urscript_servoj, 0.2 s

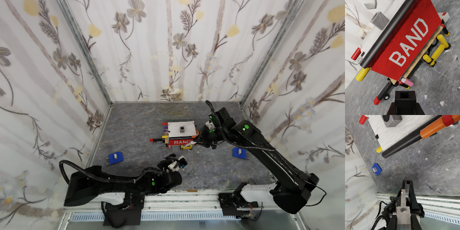R joints 38 75 86 -65 -19 70, 213 -65 283, 21 59 -78, -36 -70 -62, 15. L joints -80 71 28 1 -58 7, 190 55 141, 90 -26 -35, -43 -62 -66, 19. Camera -127 63 893, 64 -2 -77, -1 -100 1
servoj([0.6644, 1.3061, 1.4929, -1.1329, -0.3313, 1.2295]) # right
rq_move(213) # right
servoj([-1.3904, 1.2438, 0.4890, 0.0252, -1.0061, 0.1264]) # left
rq_move(203) # left

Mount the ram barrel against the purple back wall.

rq_move(255) # right
servoj([-1.3941, 1.2300, 0.5059, 0.0606, -1.0633, 0.1080]) # left
rq_move(234) # left
